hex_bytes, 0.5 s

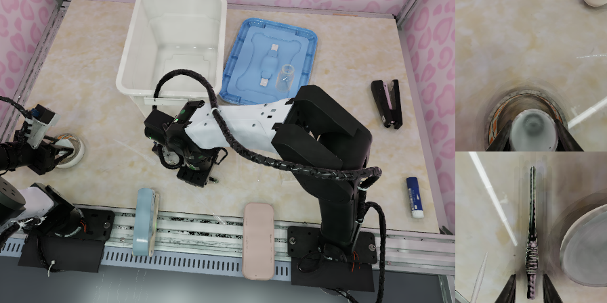R -60 688 245, 2 100 -1, 37 1 93, 29. L -413 666 311, 36 77 52, 84 -3 -54, 43. Camera 704, 0 91 41, 100 0 0

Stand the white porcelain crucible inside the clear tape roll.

7FC8057FF800800800B447FD8027FE8158037FFFFF
